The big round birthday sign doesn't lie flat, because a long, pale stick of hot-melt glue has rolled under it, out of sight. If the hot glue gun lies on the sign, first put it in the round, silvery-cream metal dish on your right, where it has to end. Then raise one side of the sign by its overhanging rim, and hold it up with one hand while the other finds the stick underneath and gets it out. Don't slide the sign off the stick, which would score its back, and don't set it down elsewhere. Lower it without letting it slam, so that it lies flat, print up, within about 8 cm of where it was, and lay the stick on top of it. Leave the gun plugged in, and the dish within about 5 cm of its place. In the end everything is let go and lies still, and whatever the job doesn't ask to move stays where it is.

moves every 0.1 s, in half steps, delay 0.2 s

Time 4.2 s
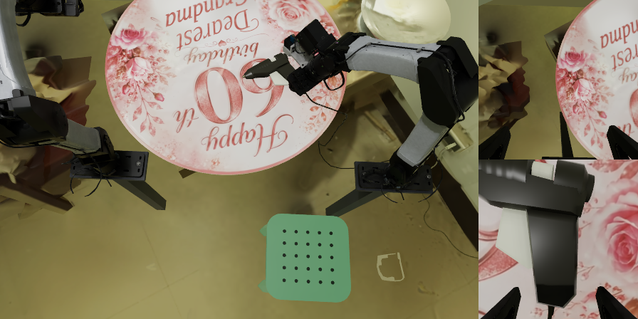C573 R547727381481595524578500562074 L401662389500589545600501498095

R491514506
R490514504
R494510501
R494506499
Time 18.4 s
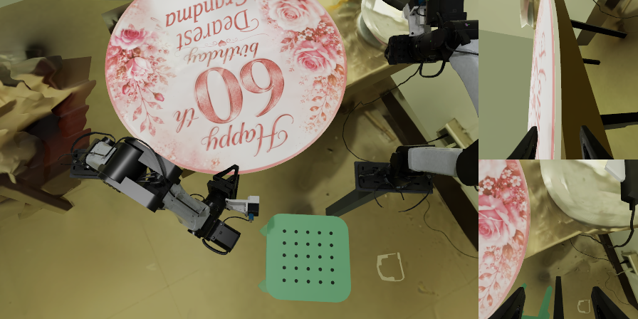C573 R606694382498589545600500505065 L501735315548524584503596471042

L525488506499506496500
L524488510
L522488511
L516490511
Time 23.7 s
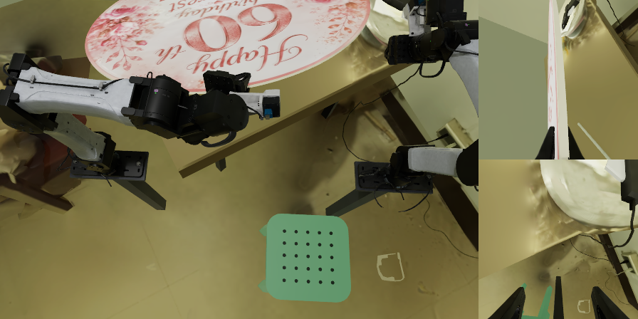C573 R606694382498589545600500505065 L506650344551542575513582445009

L493434534500508512504
L499460520503508516500
L503472516504506513500
L502482510506504511500
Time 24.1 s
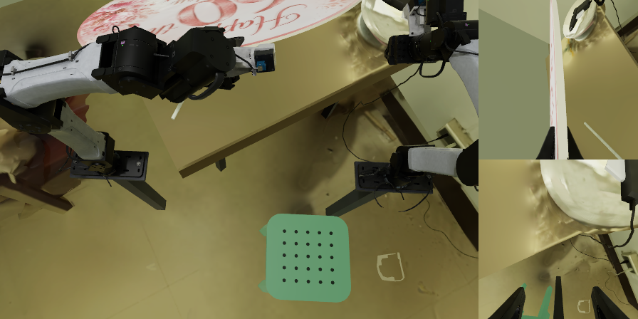C573 R606694382498589545600500505065 L503637350552546572514579440008

L501488506508504509500
L501490504509502507500
L503488506509502507500
L501488506509500505500
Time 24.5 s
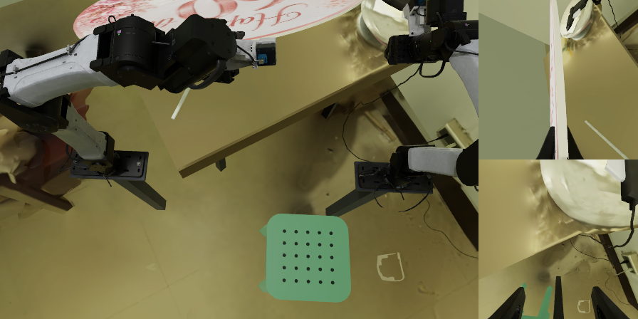C573 R606694382498589545600500505065 L503636351552548570511578439008

L501488506509500505500
L501488506509500503500
L501488506509500503500
L501488506506500501500
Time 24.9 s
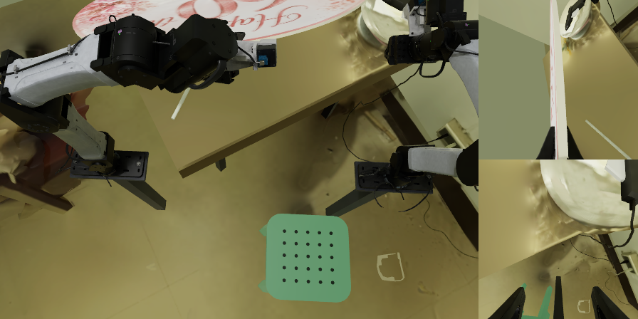C573 R606694382498589545600500505065 L503636351552549570509579439008

L501488504
L501490504504498497504
L498492502
L498494502
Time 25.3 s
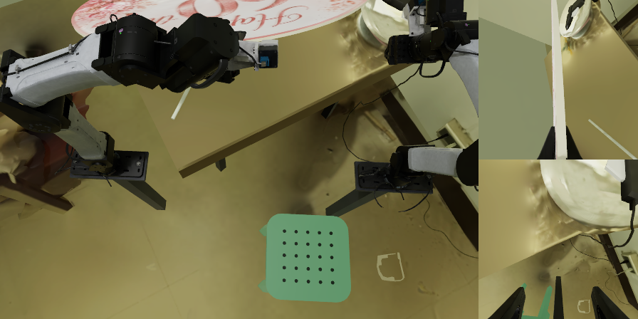C573 R606694382498589545600500505065 L504636351552548571507580441007

L500496502
L500496502
L500496502
L500496502
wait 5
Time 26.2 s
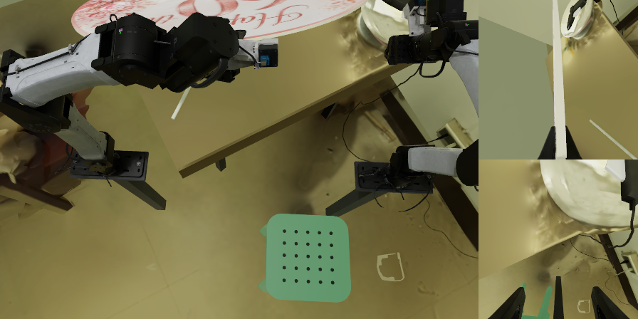C573 R606694382498589545600500505065 L504635351552547571508580441007

hold
hold
hold
R488510492506500501490
R477522484514498502490
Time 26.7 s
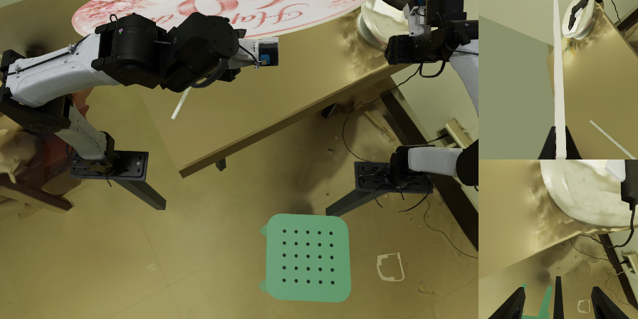C573 R606694382498589545600500505065 L504635352552547572508581441007

R445534477525496504495
R422534483535498504500
R390530498541500505500
R374526511544506507500
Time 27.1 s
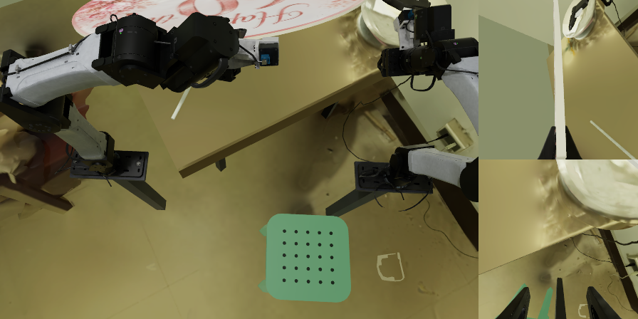C573 R597702375493586550599500513056 L504635352552546572509581442007

R365516527544512509500
R364508535544520511500
R364502545543524513500
R360498548541524515500
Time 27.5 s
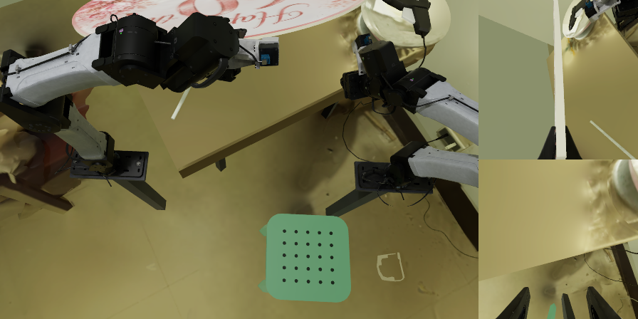C573 R576709372488580559597498523056 L504635352552546572509581442007

R356488550537522516500
R343472557538520520500
R336466560536518520500
R339474555532516519500
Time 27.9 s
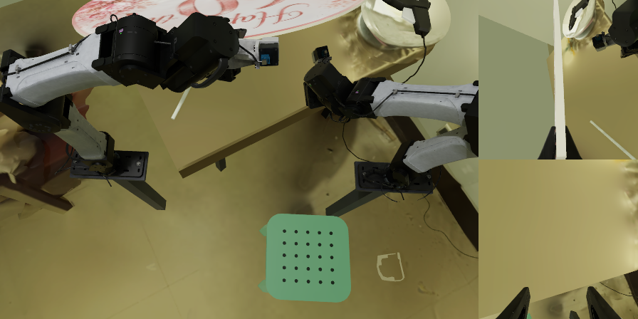C573 R553716373489573568597494522056 L504635352552546572509581442007

R344484550527514514500
R348490548524512512500
R348494548522512509500
R350498549519510507500
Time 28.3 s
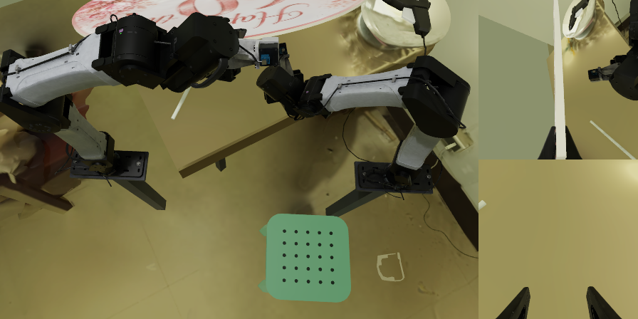C573 R525716379486564576598498520056 L504635352552546572509581442007

R354504551517510503500
R360510550512510498500
R378518547509510494500
R395522542507508493500
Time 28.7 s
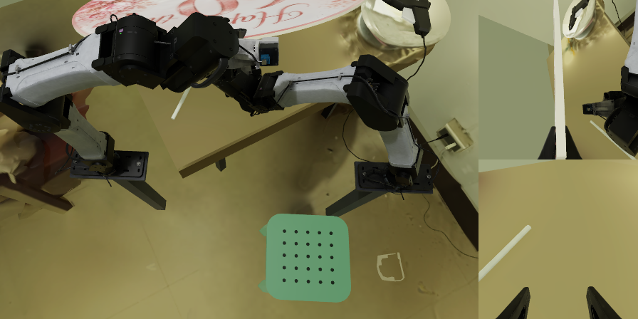C573 R497717386483557580598502520056 L504635352552546572509581442007

R429528536504508489500
R447530533502508488500
R472528525502508488500
R489528520502508488500
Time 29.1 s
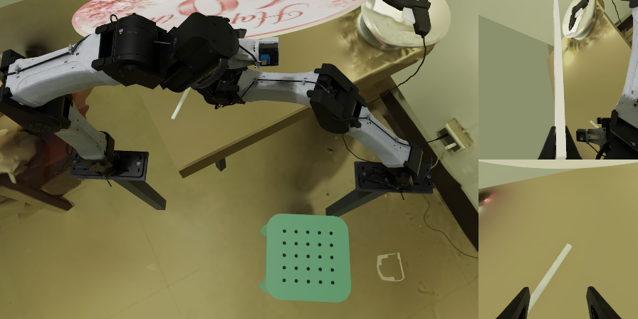C573 R476718393481555582598505519056 L504635352552546572509581442007

R510526511502508486500
R514522510502508489500
R516518510503506491500
R514514510503506493500
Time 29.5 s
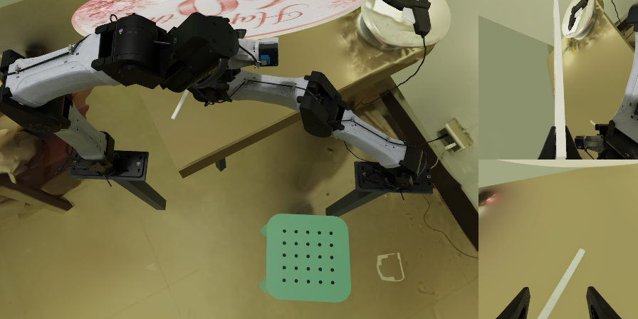C573 R472720395483556581598502519056 L504635351552547572508581442007

R512514510503506495500
R512514510503506495500
R510514509503506495500
R507512505503504495500
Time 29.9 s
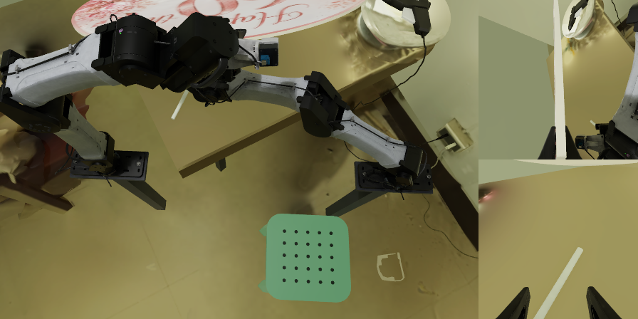C573 R472720395484556581598501519056 L504635351552547572508581442007

R505508503
hold
R500492502
R498494500
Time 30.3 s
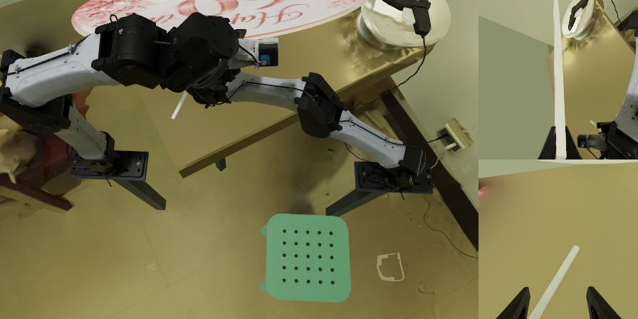C573 R473723395487555582599498517056 L504635351552547572508581441007

R498494500
R498494500
R498494500
R498494500
R498494498
R498494500
R498494500
R496516513
R493532521
R490546528500500500500
R493556530
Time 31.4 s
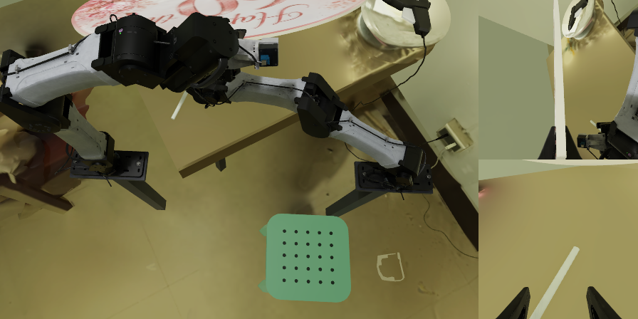C573 R473722396487554583599499517056 L504635351552547572508581441007

R498554525
R501548516
R496536511
R491530510
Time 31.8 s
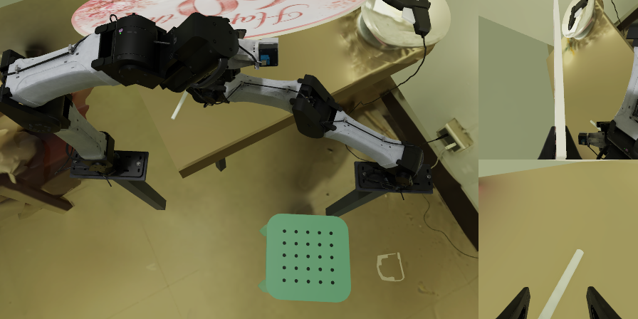C573 R473728399488554583599499515056 L504635351552547572508581441007

R493532509
R495536509
R497538509
R497540509
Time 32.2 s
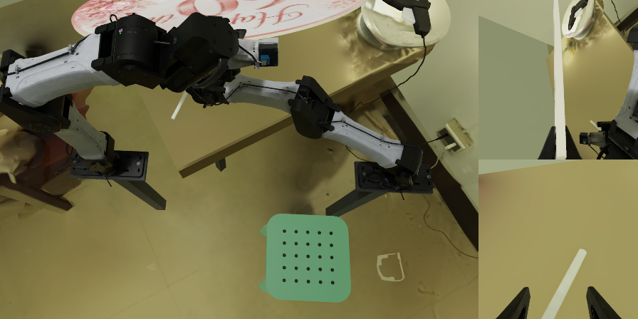C573 R472730400487553584599500515056 L504635351552547572508581441007

R497534507
R497526507
R497520505
R497518505
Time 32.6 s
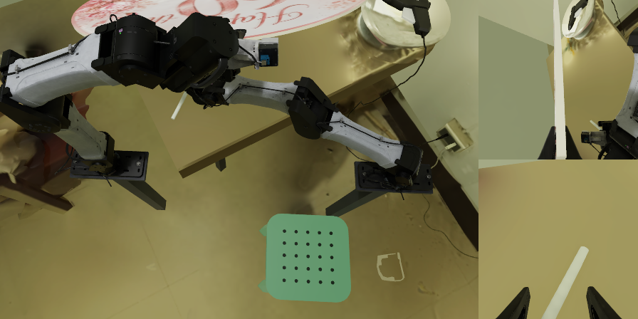C573 R472733401488554584599499515056 L504635351552547572508581441007

R499518504
R499520504
R498518502
R498516500
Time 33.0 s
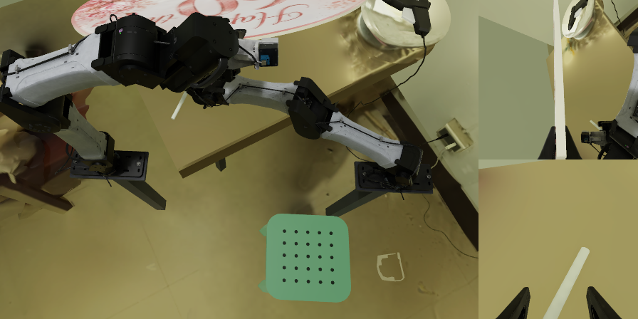C573 R472733401488553584599499515056 L504635351552547572508581441007

R498510498
R502508498
R502508498
R502508498
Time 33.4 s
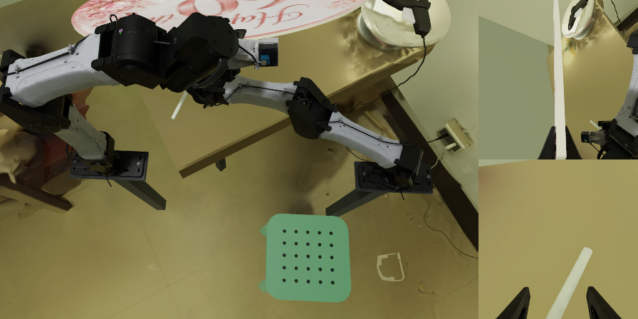C573 R471734402487554583599500516056 L504635351552547572508581441007

R504508497
R502508498
R504508497
R502508498
R502508498
R502508498
R502506498498500498460
R502504498498500498460
R506506497498502498463
R506506499499502496483
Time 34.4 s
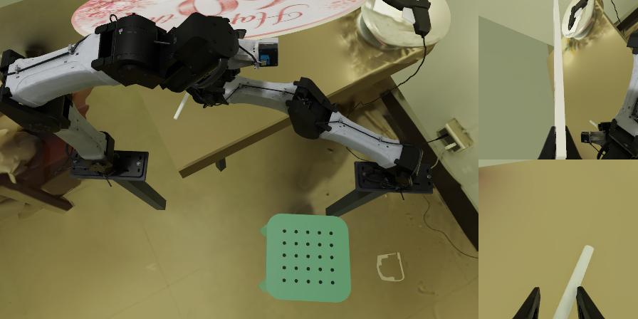C573 R471734402486554583599500517027 L504635351552547572508581441007

R506504501500502498492
R506504501500502498492
R506504501500502498492
R506504499
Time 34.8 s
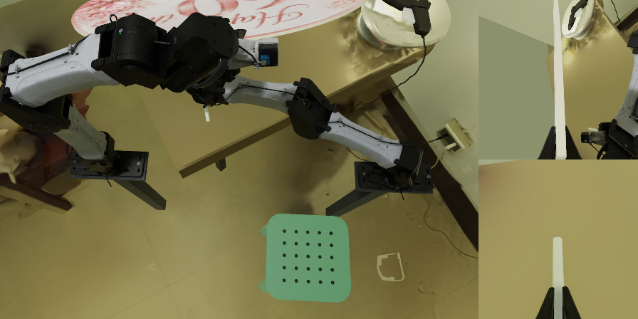C573 R471735401486555582599500517009 L504635351552547572508581441007

R506504499
R506504501
R506504499
R506504499
R506504499
R506504499
R506504499
R506504499
R504502501
R504502499
R504502499
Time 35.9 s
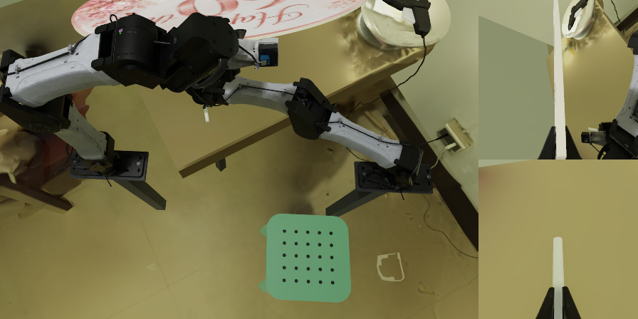C573 R471735401486554583599501516009 L504635351552547572508581441007

R504504499
R504504499
hold
hold
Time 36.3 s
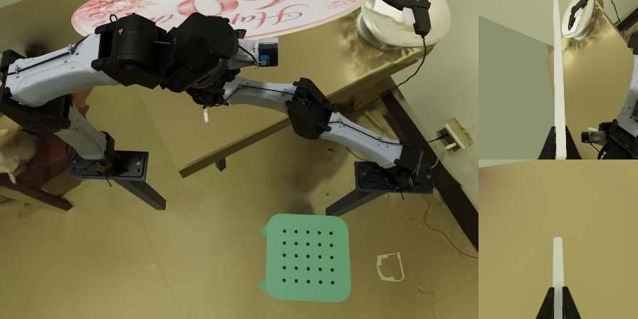C573 R471735401486554583599501516009 L504635351552547572508581441007

hold
hold
R507484495
R511468492
R529440479
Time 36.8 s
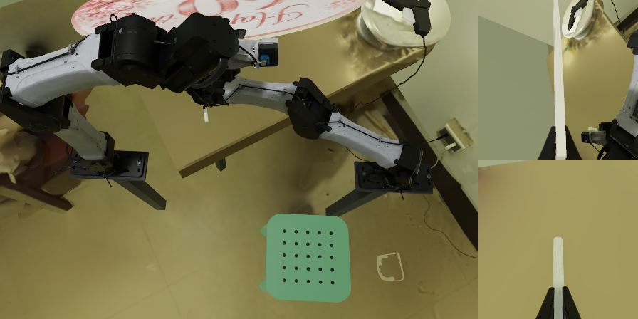C573 R471735401486554583599500516009 L504635351552547572508581441007

R539414469501502504492
R566396460502504510492
R574378459503508520492
R581368464507510529492
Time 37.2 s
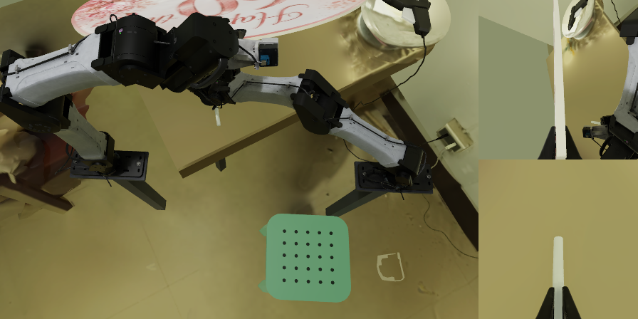C573 R482734397494560580598489516009 L504635351552547572508581441007

R575360473511512539492
R575366485513514542492
R576376493515514544492
R579388501515514544492
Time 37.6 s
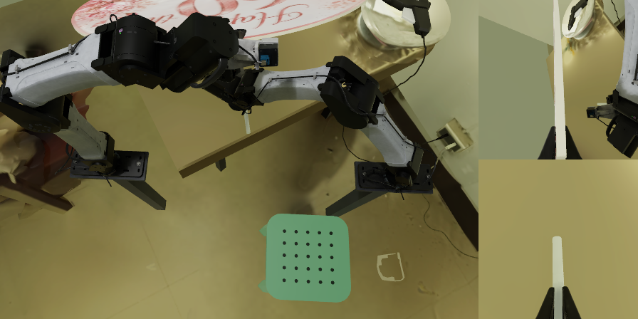C573 R506728387503566575597481513009 L504635351552547572508581441007

R582398503515512542492
R580402507517510540492
R581404511517510540492
R582406515518508537492
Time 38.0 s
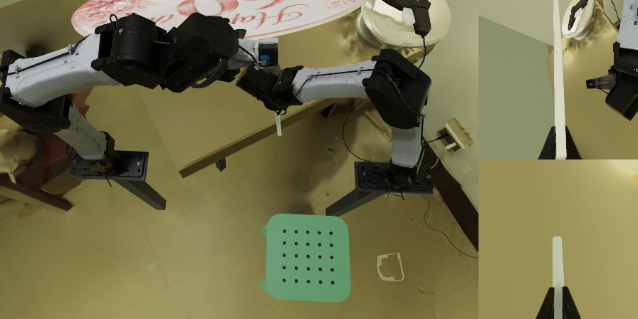C573 R531722383508568573598483506009 L504635351552547572508581441007

R582410519518506535492
R583414523520504533492
R583418525519500531492
R584418529521498529492
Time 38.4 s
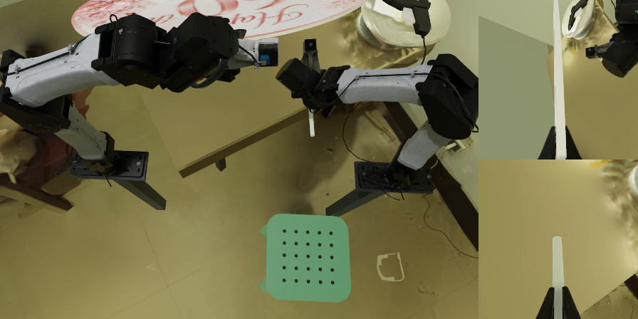C573 R555718380511570570599487498009 L504635351552547572508581441007

R585418532522496525492
R586418538524494522492
R588418542524492520492
R579420546525490518492
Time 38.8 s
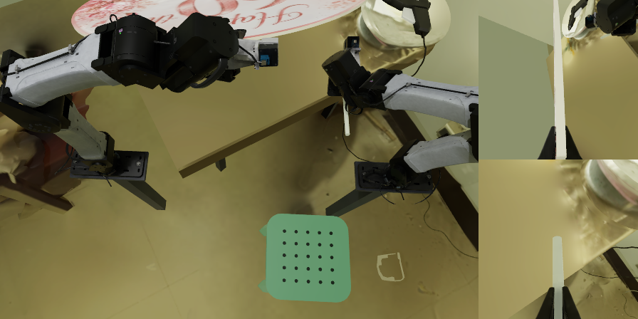C573 R579715379512573568599491492009 L504635351552547572508581441007

R567418548527486516492
R544424547526482512492
R532426547528480508492
R512426547527480506492
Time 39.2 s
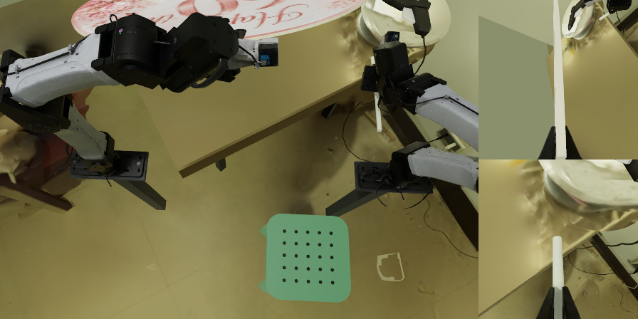C573 R600713380512574566599496487009 L504635351552547572508581441007

R500426547529482505492
R488426547531484505492
R482424550535488504492
R480422550537490504492
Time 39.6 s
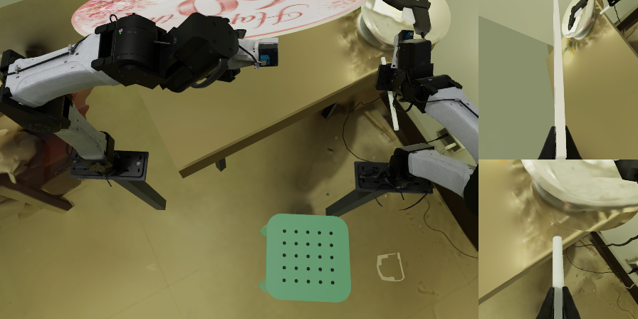C573 R606713379508577564600497491009 L504635351552547572508581441007

R484422549537494504492
R484420551537496504492
R486420551537496504492
R486424551535496504492
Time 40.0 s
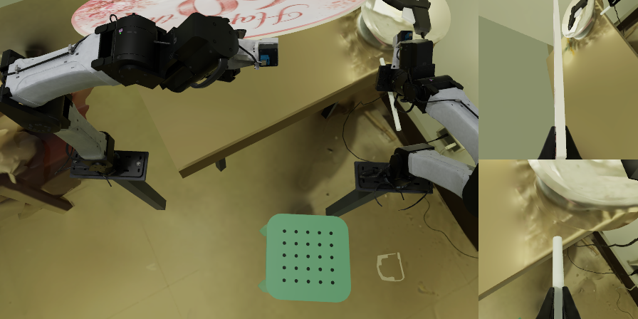C573 R605713379506577564600498494009 L504635351552547572508581441007

R490432546531498503492
R491442542527500504492
R493458532521500503492
R495474519512500502492
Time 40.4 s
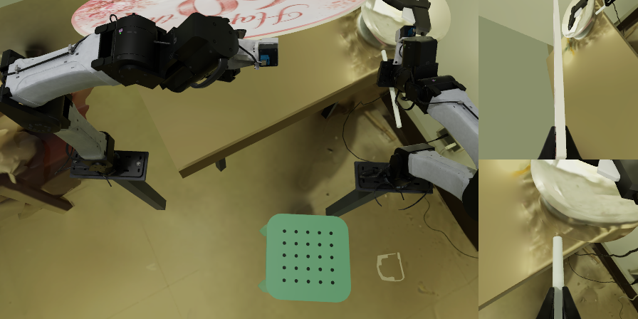C573 R605708382504571570600499495009 L504635351552547572508581441007

R498486511506500501492
R501494504
hold
hold
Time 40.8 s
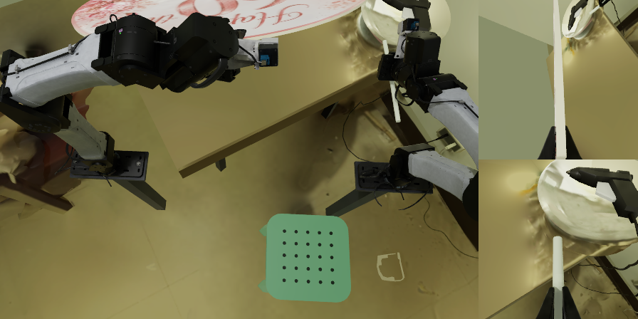C573 R604703385503566575600501495009 L504635351552547572508581441007

hold
R502504498
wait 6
L501514492
L501530482504500501500
L505560467511500502500
L509580456514498502500
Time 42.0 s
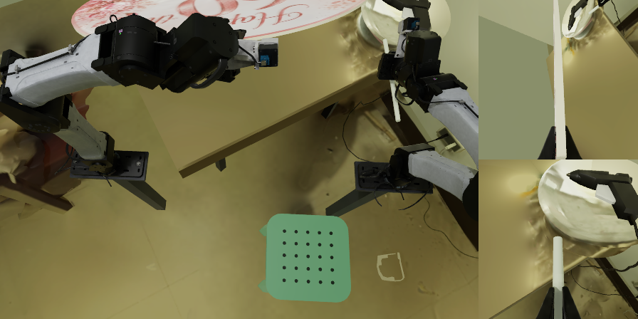C573 R604703386503566575600501495009 L504636351552547572508581442007

L511602447518496499500
L515610447519494495500
L516614449521492490500
L518610450520490485500
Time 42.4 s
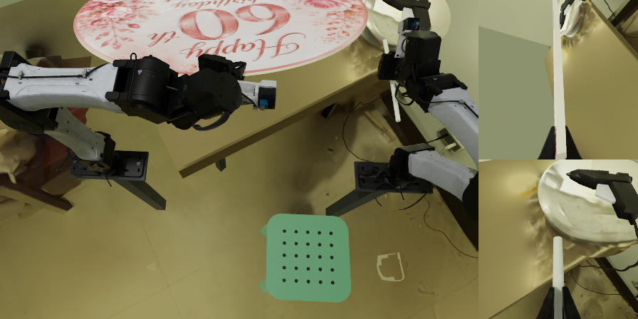C573 R604703386503566575600501495009 L504651341552544573499586449007

L517608457517490481500
L519614456517490483500
L522624460516492485500
L522630462514492486500
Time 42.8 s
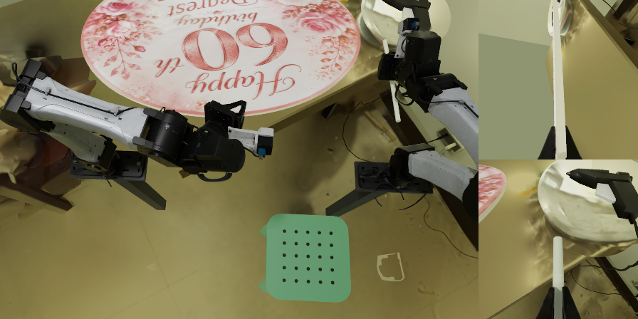C573 R604703386503566575600501495009 L505672332551536578497592460007

R485504507500502500492 L519636466508494485500
R470508513500504500492 L517640469504496485500
R443520524500506500492 L514648473500496486500
R427524535504512501492 L514654475493498485500
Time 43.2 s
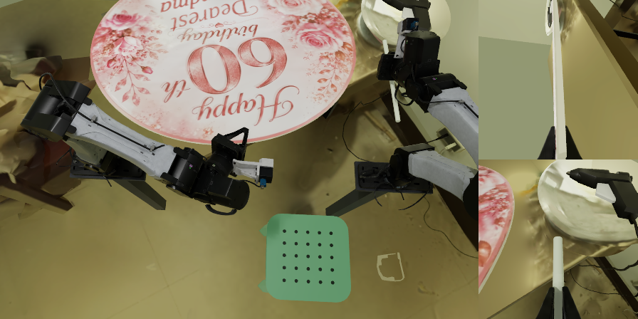C573 R603704385504567574600499496009 L506693325550526582497596472007

R408528546511518502492 L511646482489498486500
R399532553517524505492 L510640486485498484500
R392530559521530507492 L511622490481500485500
R391524561526534508492 L511614492477500486500
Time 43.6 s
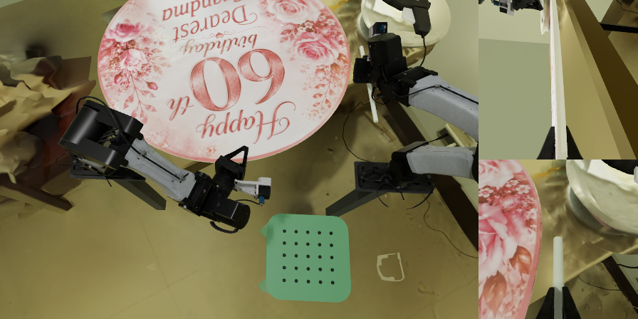C573 R586715388505571570600494498009 L506716322549518585497598481008

R386518560530536509492 L509598494475502486500
R386516556532536509492 L511590494471502487500
R404520544530532509492 L511578494471504487500
R422524533528528508492 L511570494469504487500
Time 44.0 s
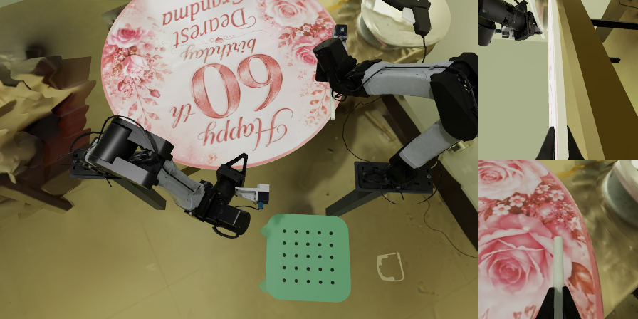C573 R568722395512567573599493490009 L506726322548515586498599485009

R451524520523526506492 L511558492469504487504
R462526514519522503492 L513552492469504487500
R477526510515516504492 L513548492467504487500
R489526508512512502492 L513548492467504487500
